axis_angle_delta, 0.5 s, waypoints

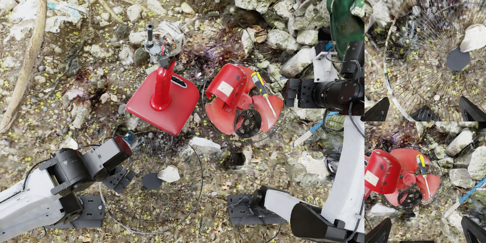R 276 -347 308, 47 0 -88, 1 -100 0, 95. L 114 148 123, 19 -18 -96, -64 -77 2, 92. Camera 0 2 883, 32 -6 -95, -1 -100 6

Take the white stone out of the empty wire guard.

right position: 0.0 0.0 0.0; gripper: 9.5
left position: -1.7 -9.1 -0.6; rotation: -0.15 -0.22 -0.96 13.5; gripper: 9.3
